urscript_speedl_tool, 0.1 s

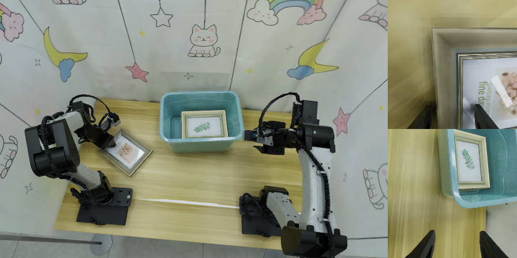R 216 712 333, -48 79 38, 6 -40 92, 52. L -363 937 416, 26 96 10, 79 -15 -60, 47. Camera 955, 0 89 46, 100 -1 0

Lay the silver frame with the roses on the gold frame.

speedl(in_tool([0.000, 0.000, 0.000, 0.00, 0.00, 0.00]), a=5) # right
rq_move(114) # right
speedl(in_tool([0.000, 0.009, 0.002, -0.06, -0.01, -0.01]), a=5) # left
rq_move(164) # left
